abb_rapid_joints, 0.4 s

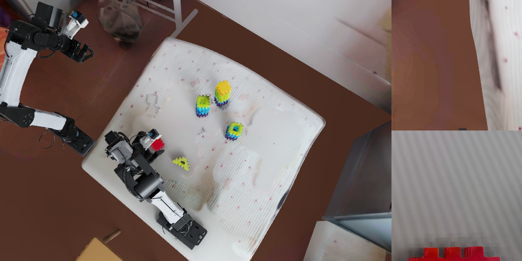R joints 78 119 69 -48 47 98, 191 -20 22, 70 -24 -67, -31 -95 2, 82. L joints 12 76 97 -83 6 11, 274 352 315, 48 0 -88, 0 -100 0, 94. Camera 30 -353 1234, 25 18 -95, 60 -80 0
T_ROB_R: MoveAbsJ [77.6,118.6,68.6,-47.6,47.4,98.3], vmax, fine, tool0;
T_ROB_R: g_MoveTo 82.1;
T_ROB_L: MoveAbsJ [12.4,75.7,96.7,-82.8,6.3,10.9], vmax, fine, tool0;
T_ROB_L: g_MoveTo 94.3;

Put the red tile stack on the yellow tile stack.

T_ROB_R: MoveAbsJ [77.6,119.1,68.2,-45.7,47.5,97.9], vmax, fine, tool0;
T_ROB_R: g_MoveTo 81.9;
T_ROB_L: g_MoveTo 94.6;
